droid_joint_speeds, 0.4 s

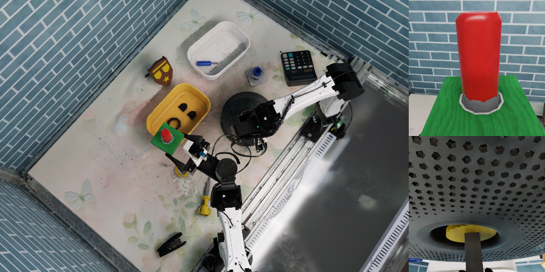R joints 58 95 67 -62 31 -92, 223 -105 104, 43 -26 -86, 50 87 -1, 14. L joints -46 59 38 20 -52 -2, 310 173 317, 99 10 0, 10 -99 2, 72. Camera 72 344 1417, 17 -21 -96, -79 -62 0

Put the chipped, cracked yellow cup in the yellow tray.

[0.00, -0.01, 0.00, 0.00, 0.00, -0.01, 1.00, 0.00, 0.00, 0.00, 0.00, 0.00, 0.00, 0.67]
